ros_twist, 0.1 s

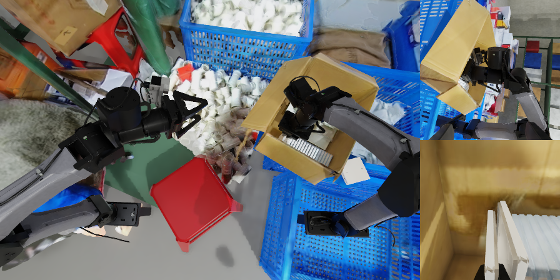R 300 -227 85, -1 7 -100, -48 -88 -6, 9. L 263 72 334, 43 -85 -32, 13 -29 95, 65. Camera 37 25 803, 31 3 -95, 4 -100 -2

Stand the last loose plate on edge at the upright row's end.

right_twist: {linear: {x: -0.008, y: 0.022, z: 0.003}, angular: {x: 0.09, y: 0.02, z: 0.05}}
right_gripper: {position: 0.024}
left_twist: {linear: {x: 0.000, y: 0.000, z: 0.000}, angular: {x: 0.00, y: 0.00, z: 0.00}}
left_gripper: {position: 0.066}
